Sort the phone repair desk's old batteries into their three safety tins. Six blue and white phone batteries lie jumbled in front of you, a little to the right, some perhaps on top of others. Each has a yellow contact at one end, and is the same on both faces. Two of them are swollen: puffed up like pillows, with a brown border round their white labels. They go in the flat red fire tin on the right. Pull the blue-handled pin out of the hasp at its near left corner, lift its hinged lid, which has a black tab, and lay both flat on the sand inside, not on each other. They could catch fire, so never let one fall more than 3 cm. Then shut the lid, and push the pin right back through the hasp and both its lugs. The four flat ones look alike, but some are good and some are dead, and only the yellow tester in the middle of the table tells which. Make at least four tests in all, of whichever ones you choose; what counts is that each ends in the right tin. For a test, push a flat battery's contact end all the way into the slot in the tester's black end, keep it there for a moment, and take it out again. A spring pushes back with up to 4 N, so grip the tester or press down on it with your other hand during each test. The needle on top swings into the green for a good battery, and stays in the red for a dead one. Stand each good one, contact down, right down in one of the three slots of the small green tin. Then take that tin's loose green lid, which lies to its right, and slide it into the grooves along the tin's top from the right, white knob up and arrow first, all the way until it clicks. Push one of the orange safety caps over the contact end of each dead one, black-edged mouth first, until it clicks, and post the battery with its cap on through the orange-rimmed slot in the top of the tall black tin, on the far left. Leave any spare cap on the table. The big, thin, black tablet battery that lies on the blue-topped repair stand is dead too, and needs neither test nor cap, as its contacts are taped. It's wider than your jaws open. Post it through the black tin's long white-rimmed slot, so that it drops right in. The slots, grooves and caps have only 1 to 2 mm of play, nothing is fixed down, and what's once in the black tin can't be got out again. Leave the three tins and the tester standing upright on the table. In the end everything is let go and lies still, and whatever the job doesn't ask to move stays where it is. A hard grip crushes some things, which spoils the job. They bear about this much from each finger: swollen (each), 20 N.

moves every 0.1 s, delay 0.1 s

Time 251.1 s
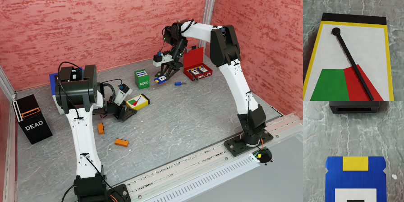C542 R512651457461585466438503578042 L472668425567553553562499422081

R499498500 L490426505507499499500
R499498501 L481433500492487492500
R499498501 L472441494477476485500
R499499501 L469462487464467478500
L470480484458462476500
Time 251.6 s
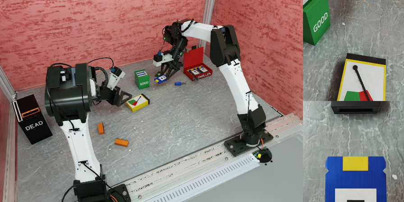C542 R512650457461585466437503578042 L465646425562552558574486434081

L474493482457462476500
L476496482459462478500
L475492483463462480500
L475487483466462482500
L475488480465460483500
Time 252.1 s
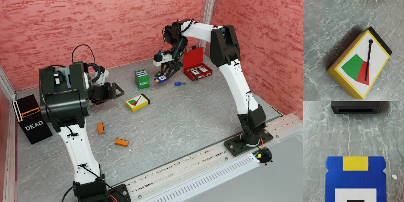C542 R512650457461585466437503578042 L459647418554566552581443488081

L475490478464458483500
L472491472460451482500
L468491468457445481500
L466492463455441483500
L467494460454439484500
